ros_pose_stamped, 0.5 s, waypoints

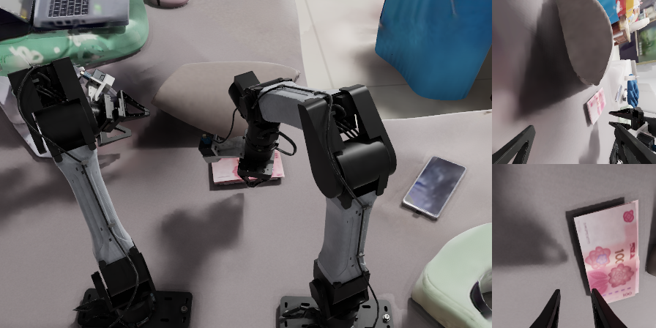R 285 -20 58, 10 12 -99, 99 -9 9, 38. L 395 244 93, 38 -77 -51, -12 -59 80, 93. Camera -373 -36 871, 65 3 -76, 4 -100 0
right_pose: {position: {x: 0.2848, y: -0.0198, z: 0.0580}, orientation: {x: -0.733, y: -0.676, z: -0.078, w: 0.010}}
right_gripper: {position: 0.0384}
left_pose: {position: {x: 0.3947, y: 0.2441, z: 0.0927}, orientation: {x: 0.869, y: 0.035, z: 0.199, w: 0.451}}
left_gripper: {position: 0.0933}

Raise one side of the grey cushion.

right_pose: {position: {x: 0.2835, y: -0.0182, z: 0.0616}, orientation: {x: -0.831, y: -0.510, z: -0.223, w: 0.018}}
right_gripper: {position: 0.0500}
left_pose: {position: {x: 0.4173, y: 0.2512, z: 0.0848}, orientation: {x: 0.805, y: 0.174, z: 0.228, w: 0.520}}
left_gripper: {position: 0.0943}
